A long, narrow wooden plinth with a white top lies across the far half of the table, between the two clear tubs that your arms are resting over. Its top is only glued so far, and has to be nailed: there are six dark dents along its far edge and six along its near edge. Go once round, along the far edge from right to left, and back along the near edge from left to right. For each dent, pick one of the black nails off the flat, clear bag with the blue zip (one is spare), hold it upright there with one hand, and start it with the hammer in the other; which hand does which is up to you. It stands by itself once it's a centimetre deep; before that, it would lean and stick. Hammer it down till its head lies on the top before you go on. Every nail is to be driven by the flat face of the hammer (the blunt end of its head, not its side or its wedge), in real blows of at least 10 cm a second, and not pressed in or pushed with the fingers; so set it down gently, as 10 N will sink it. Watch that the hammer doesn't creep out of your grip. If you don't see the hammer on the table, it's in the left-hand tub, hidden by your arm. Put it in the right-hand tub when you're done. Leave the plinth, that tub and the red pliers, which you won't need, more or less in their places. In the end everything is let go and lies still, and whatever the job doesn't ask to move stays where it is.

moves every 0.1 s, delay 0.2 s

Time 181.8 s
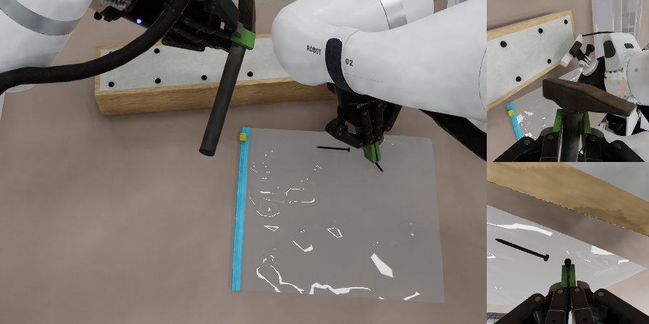C564 R549709361524588460585500552002e574595288 L501675385580560495559421484022e408591285

R503459505495490541498
R501466506499490539498
R493473510506490538498
R495475516510491538498
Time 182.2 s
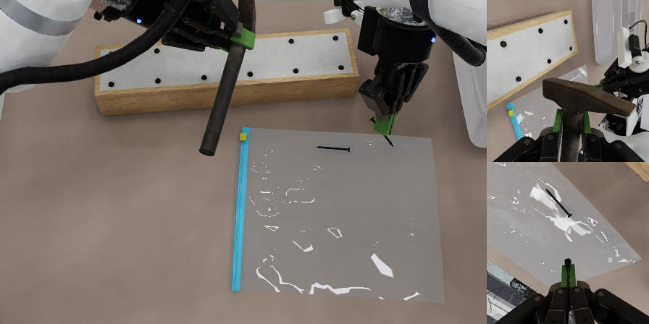C564 R549692363483588456564543563002e585590283 L501675385580560495559421484022e408591285

R499480524516494537498
R498485527520495536498
R495490531526498532498 L513499498
R495492533529500529498 L526498496
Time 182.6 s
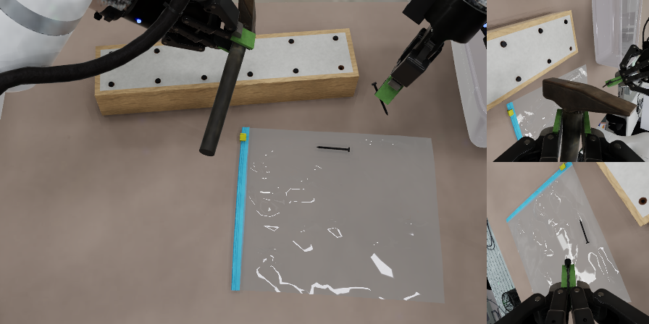C564 R548683372442576472529552580002e592588280 L501675385580560495559421484022e409591285

R495497537533503523498 L547499494
R493501539535505519498 L556501494
R484515530529506511498 L552506496
R477525519521505507498 L542508497
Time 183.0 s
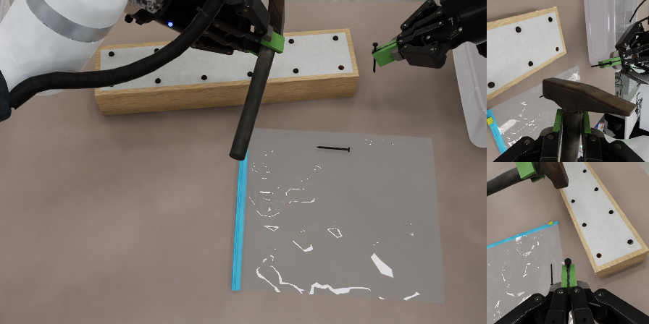C564 R546683389418556510520513597002e594587280 L520675381580560494558421484022e414594287

R478522510510502502498 L525507499
R486513507503501501498 L517503499
R495499504 L507500500
R498497502 L502500500
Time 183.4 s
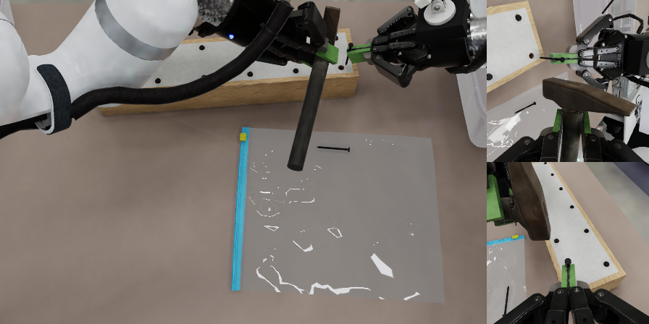C564 R539692393417551520524501597002e592589283 L530677380580560495559421484022e418596290

R498498500 L500501501
R498497501
R498497501
R499497501
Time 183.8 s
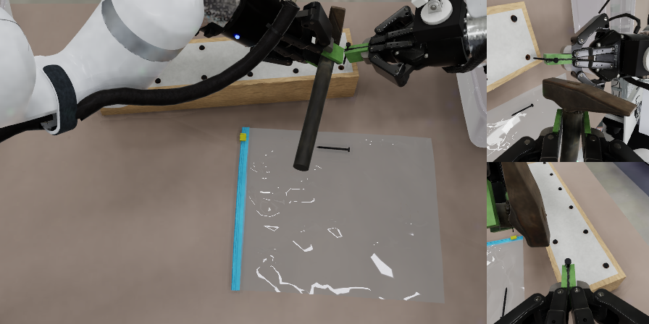C564 R539692393416551520524501597002e591589283 L530677380580560495559421484022e419597290

R499498501
hold
hold
hold
hold
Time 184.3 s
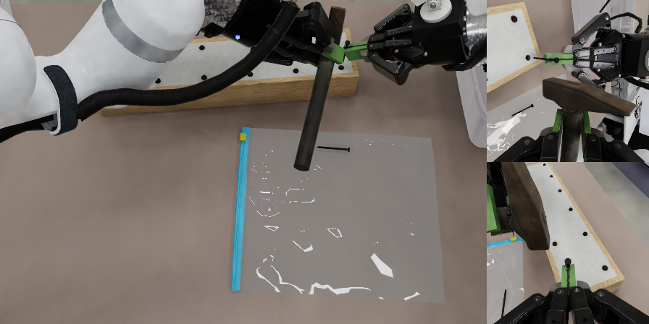C564 R539691393416551520523500597002e591589284 L530677380580560495559421484022e419597290

R500504500 L504497502500501501490
R499507500 L508495505
R499510500 L519494510
R500509500 L526498512
R500506500 L525503511
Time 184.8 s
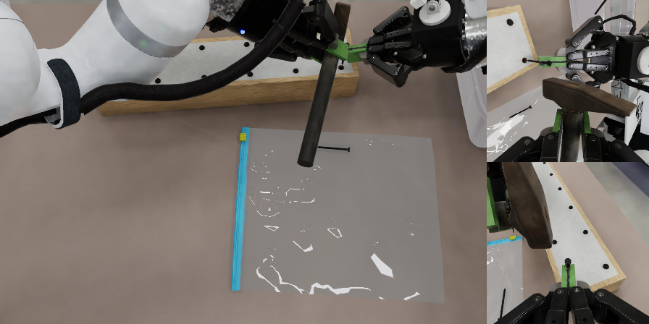C564 R538694393416551520523500597002e591589285 L534676382579561495559421483022e421599292

R500504500 L519505509
R500502500 L507502505
R500502500 L502499502
hold
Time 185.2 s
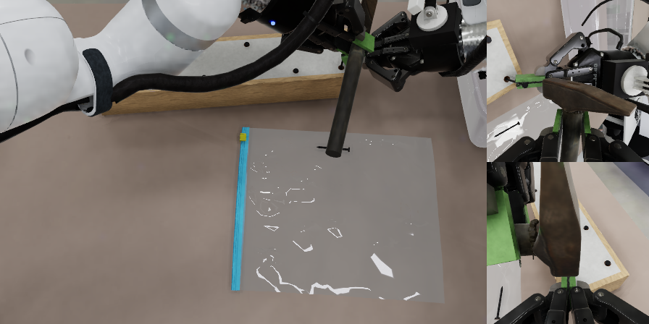C564 R538695393416551520523500597002e590590286 L542677385579561494559421483022e425603296

hold
hold
hold
hold
hold
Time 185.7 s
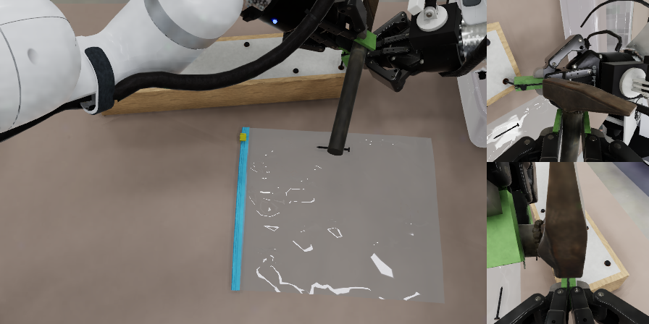C564 R538695393416551520523500597002e590590286 L542677386579561494559421483022e425603296

hold
hold
L489516502
R500502500 L478531505
R500503500 L493512502
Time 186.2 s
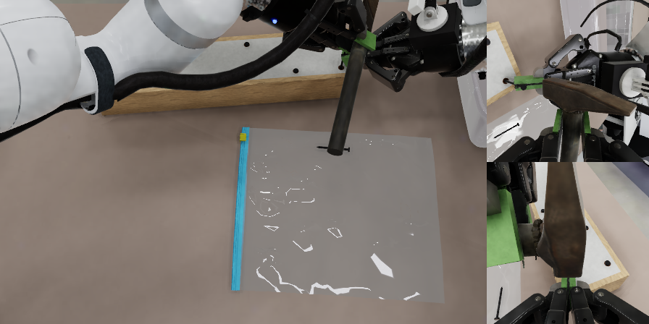C564 R538696393416551520523500597002e590590286 L539680386579561494560421483022e425603296

R500504500 L517480498
L522477494
L508492498
L483523507
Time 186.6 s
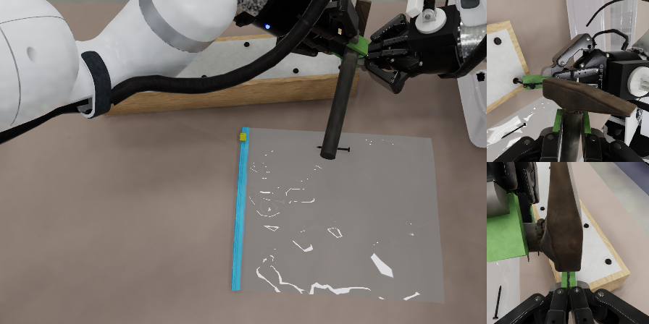C564 R538697393416551520523500597002e590590286 L543676384580560494559421483022e424604296

R500501500 L476533509
R500502500 L496508501
R500503500 L518480495
L521478494
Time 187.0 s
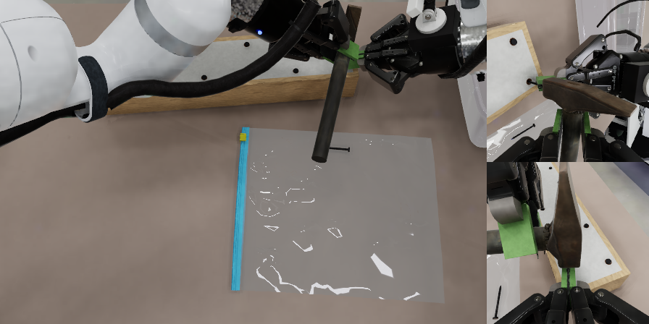C564 R538697393416551520523500597002e590590286 L536684387579561494559421484022e425604297

L508492499
L494507505
L497503503
L503498499
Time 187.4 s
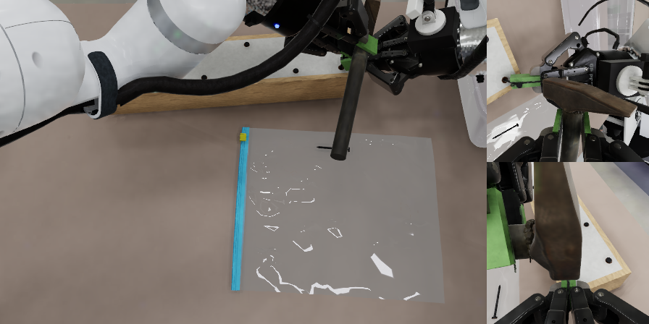C564 R538697393416551520523500597002e590591287 L541679386579561495560421484022e425604296

hold
L499502502
hold
hold
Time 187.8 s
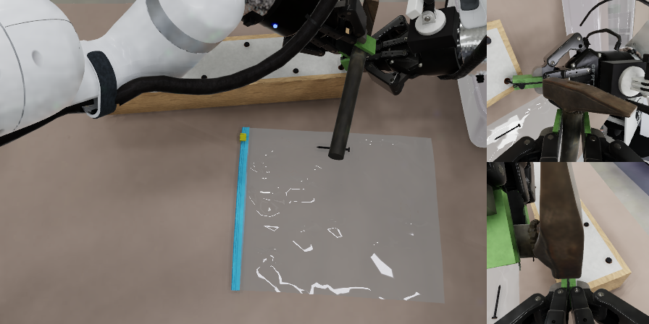C564 R538697393416551520523500597002e590591287 L542679385579561494559421483022e425604296

hold
R500499500500500500516 L500497500500501501490
R500498500500500500516 L500495500
R500498500500500500514 L500496500
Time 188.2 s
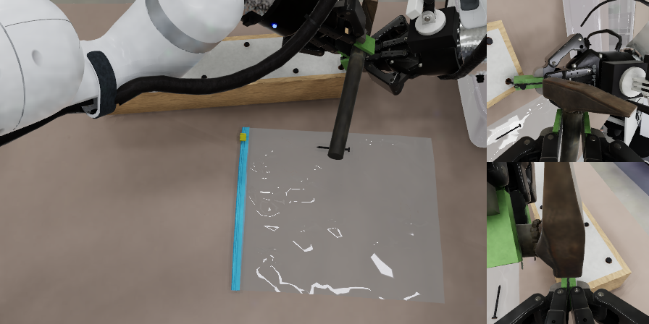C564 R538697393416551520523500597003e590591287 L542679385579561494559421483022e425604296

R500496500500500500505
R513488497 L499502500
R526480494
R537465484490508504500
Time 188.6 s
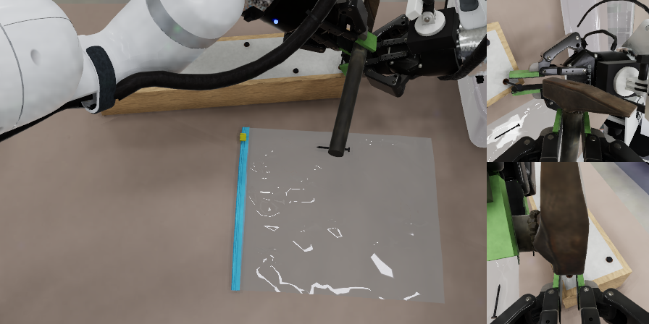C564 R539697393417551520523500597017e592590284 L542678385579561494560422483022e425604296

R537458475481515508500
R523457470477518509500 L491517502
R513459471476519510500 L483535504
R502464474475518510528 L494517502
